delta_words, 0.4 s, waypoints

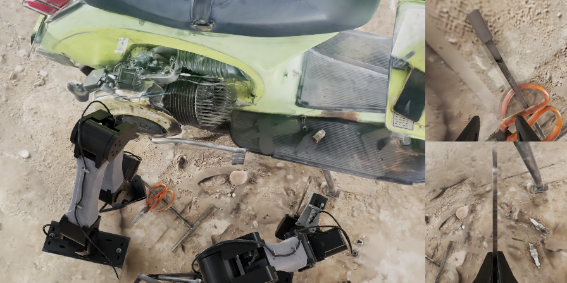R 215 1362 297, 3 76 65, 90 27 -35, 7. L -223 1509 402, 20 96 21, 92 -26 29, 42. Camera 1559, 0 94 35, 100 0 0

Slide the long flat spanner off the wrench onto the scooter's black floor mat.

R right 11 up 40 near 3 tipaway 2 cw 23 tipleft 10 close 7 L right 5 up 10 near 18 cw 24 tipright 3 open 6
